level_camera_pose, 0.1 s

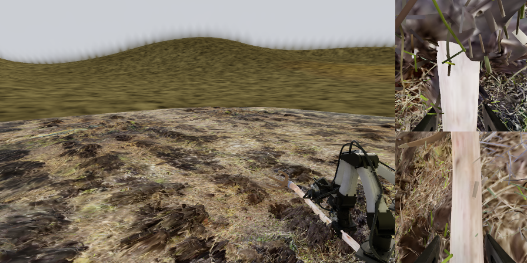R 805 829 1531, -46 63 62, 82 57 3, 52. L 809 819 1103, 27 96 12, 96 -27 4, 53. Camera 876, 0 20 98, 100 0 0
R701707633454563562582557503052 L702705526527596512596473504053

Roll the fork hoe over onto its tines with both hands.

R702709632455565561583555502052 L702705525526596512596473504052
